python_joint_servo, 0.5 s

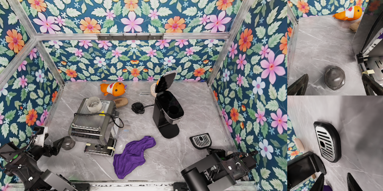R joints -69 66 23 -38 -47 17, 169 -407 58, 70 18 -69, -70 -7 -72, 34. L joints 59 54 29 -36 60 56, 221 393 153, 85 -23 -47, -26 -97 1, 90. Camera -114 -62 904, 63 0 -78, -1 -100 -1
right.servo_j([-1.207, 1.150, 0.393, -0.668, -0.825, 0.304])
right.gripper.move(0.034)
left.servo_j([1.032, 0.936, 0.502, -0.625, 1.053, 0.986])
left.gripper.move(0.090)

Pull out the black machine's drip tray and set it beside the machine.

right.servo_j([-1.230, 1.101, 0.478, -0.784, -0.902, 0.244])
right.gripper.move(0.035)
left.gripper.move(0.091)
